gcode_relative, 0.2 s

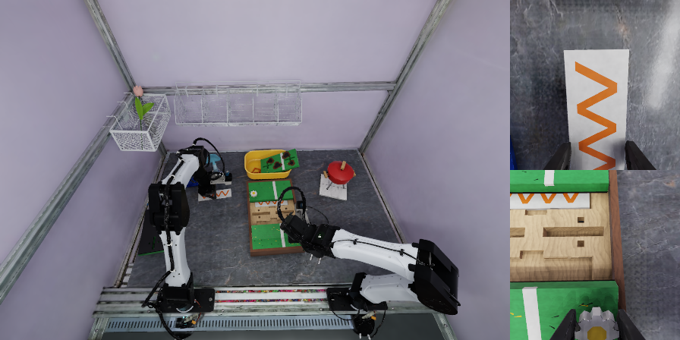R 236 -110 92, 64 2 -77, 3 -100 -1, 30. L 410 242 78, -1 -25 -97, -99 -14 5, 44. Camera -118 54 877, 64 0 -77, -1 -100 -1

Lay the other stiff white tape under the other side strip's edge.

T1 G91 G1 X-4.8 Y-0.3 Z0.8 A0.4 B-1.9 C-0.3 S27.5
T2 G91 G1 X-7.5 Y-21.0 Z10.4 A0.2 B-0.1 C-0.2 S37.8
